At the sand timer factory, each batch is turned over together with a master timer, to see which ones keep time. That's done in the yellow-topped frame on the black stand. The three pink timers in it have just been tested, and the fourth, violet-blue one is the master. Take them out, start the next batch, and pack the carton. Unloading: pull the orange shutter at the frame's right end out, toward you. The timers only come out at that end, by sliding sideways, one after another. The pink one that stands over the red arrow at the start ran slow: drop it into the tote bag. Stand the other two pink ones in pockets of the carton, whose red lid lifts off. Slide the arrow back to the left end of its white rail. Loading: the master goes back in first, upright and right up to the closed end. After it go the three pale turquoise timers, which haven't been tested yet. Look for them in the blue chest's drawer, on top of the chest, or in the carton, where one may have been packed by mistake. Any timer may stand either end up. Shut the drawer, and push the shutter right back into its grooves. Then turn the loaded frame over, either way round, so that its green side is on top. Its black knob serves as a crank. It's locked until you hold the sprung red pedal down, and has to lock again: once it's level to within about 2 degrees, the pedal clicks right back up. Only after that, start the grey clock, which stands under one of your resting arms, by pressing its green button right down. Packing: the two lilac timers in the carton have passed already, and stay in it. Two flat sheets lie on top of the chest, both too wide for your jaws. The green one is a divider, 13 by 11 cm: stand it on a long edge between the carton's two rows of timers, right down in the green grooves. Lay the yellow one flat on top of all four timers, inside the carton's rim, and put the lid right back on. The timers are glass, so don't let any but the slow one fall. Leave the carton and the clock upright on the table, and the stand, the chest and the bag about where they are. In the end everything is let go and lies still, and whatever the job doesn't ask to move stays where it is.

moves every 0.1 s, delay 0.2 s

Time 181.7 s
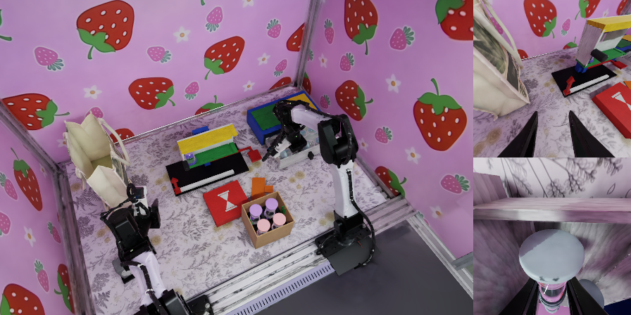C556 R561766436522597500459509591035 L428732364500542591600500500045

R477437493502512513490
R470443494505516518490
R466447493506518521490
R464453493506520523490
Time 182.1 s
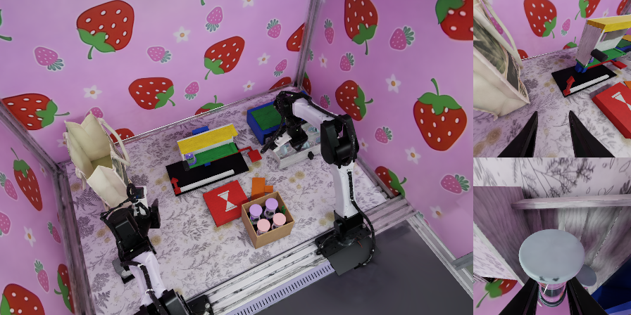C556 R559756436519598498464509593035 L428732364500542591600500500045

R462458494507520524490
R462460494508520525490
R460461496509520526490
R460464496509520527490
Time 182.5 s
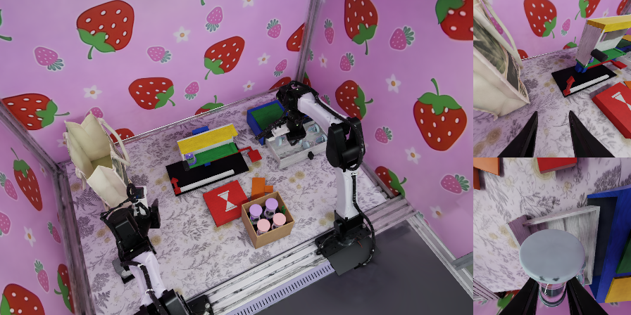C556 R553746435501600502481498598035 L428732364500542591600500500045

R459466498509520527490
R458467498509520528490
R456466499510520528490
R455466501511520529490
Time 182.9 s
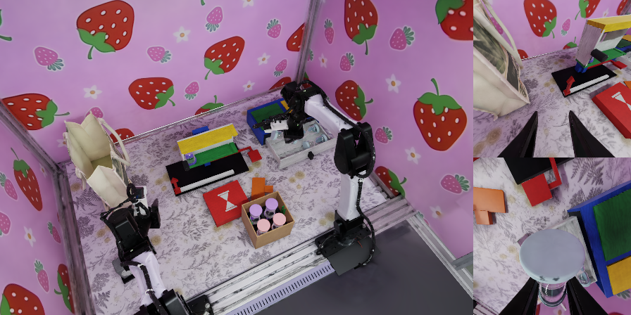C556 R547739433484598510503490599035 L428732364500542591600500500045

R455464502512520530490
R455464503512519530490
R455463504512519531490
R456462506513519531490
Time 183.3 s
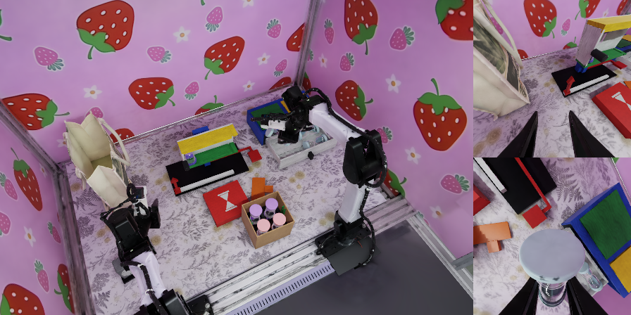C556 R541736430469593522526486596035 L428732364500542591600500500045

R457461506513519531490
R458459506514519532490
R459457507515520532490
R461457508515520532490
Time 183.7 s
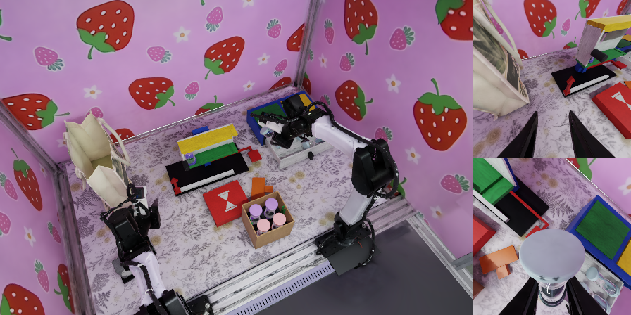C556 R534735428457584535546487588035 L428732364500542591600500500045

R462455510516521532490
R463455510516521532490
R465454509516521533490
R466453509517521534490
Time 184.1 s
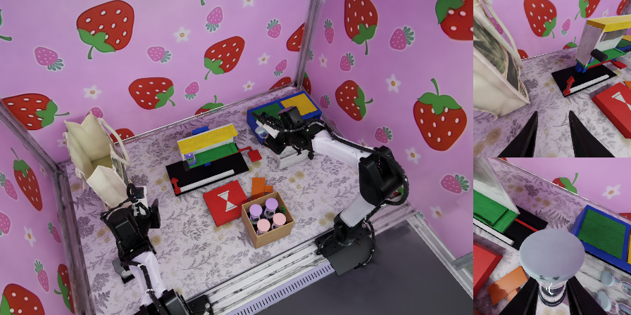C556 R527734426451572549564492576035 L428732364500542591600500500045

R468451510517522535490
R469450509517522536490
R470450508517522536490
R471455507517522537490
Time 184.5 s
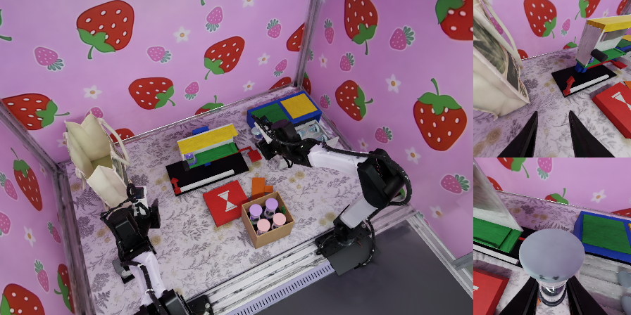C556 R520734425449558564578499563035 L428732364500542591600500500045

R471462506516522536490
R471471505514521534490
R473472505512519532490
R479467505511514528490
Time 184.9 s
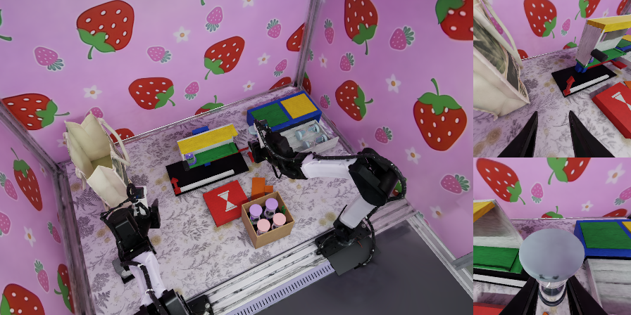C556 R514733425453540579588510547035 L428732364500542591600500500045

R481466505510510523490
R482467505508506519490
R479473502507503516490
R477475501506501514490
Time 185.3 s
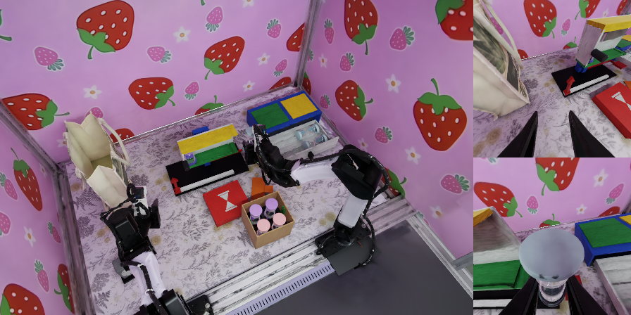C556 R510734426459530586591519536035 L428732364500542591600500500045

R475472501506500514490
R474470501506499514490
R474469501506499514490
R475470500506499513490
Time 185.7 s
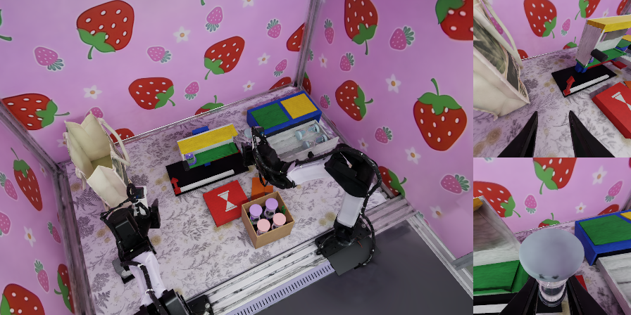C556 R508737426461529587592520535035 L428732364500542591600500500045

R478470500506499513490
R480469500506499513490
R482469500506500513490
R482469500506500512490
